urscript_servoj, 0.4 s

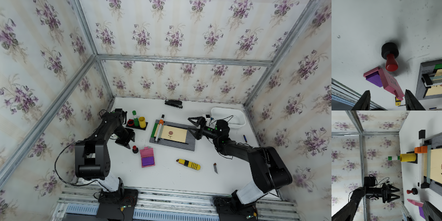R joints 18 95 41 44 -44 84, 367 -58 197, 45 88 -12, -6 -10 -99, 88. L joints 5 91 67 -70 16 -65, 260 284 111, -4 -29 -96, 95 -32 6, 47. Camera -127 58 889, 65 4 -76, 7 -100 1
servoj([0.3088, 1.6575, 0.7174, 0.7668, -0.7714, 1.4684]) # right
rq_move(18) # right
servoj([0.0956, 1.5946, 1.1705, -1.2168, 0.2868, -1.1359]) # left
rq_move(128) # left

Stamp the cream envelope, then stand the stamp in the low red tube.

rq_move(16) # right
servoj([0.1451, 1.6778, 1.1995, -1.2360, 0.3798, -1.1548]) # left
rq_move(131) # left
